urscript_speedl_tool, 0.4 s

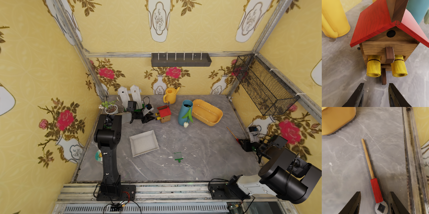R 538 749 334, -6 71 70, 100 2 7, 40. L -69 750 537, 83 48 30, 34 1 -94, 35. Camera 802, -1 77 64, 100 1 0

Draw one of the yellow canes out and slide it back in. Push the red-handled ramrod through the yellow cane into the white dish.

speedl(in_tool([0.000, 0.000, 0.000, 0.00, 0.00, 0.00]), a=5) # right
rq_move(140) # right
speedl(in_tool([0.002, 0.001, 0.004, 0.00, 0.00, 0.00]), a=5) # left
rq_move(155) # left
